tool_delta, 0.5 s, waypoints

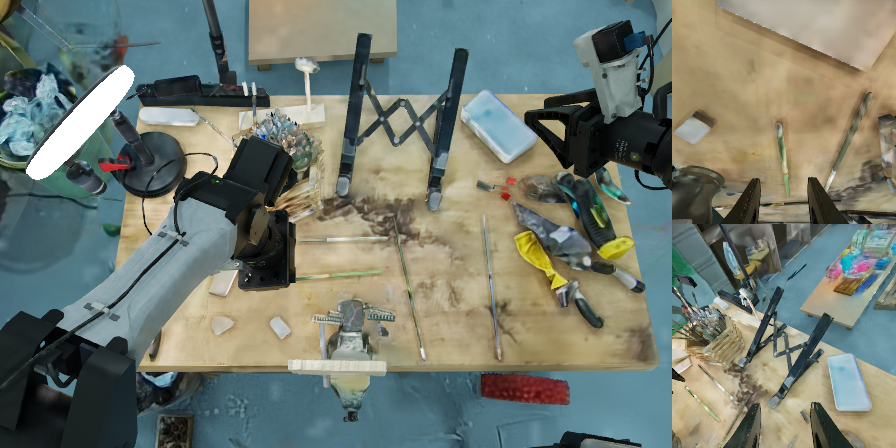R 243 562 361, -60 50 62, 78 19 60, 36. L -72 762 234, 24 97 1, -2 -1 100, 34. Camera 816, 0 93 37, 100 0 0

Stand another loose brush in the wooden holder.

R500500500500500500501 L507490547500500499499
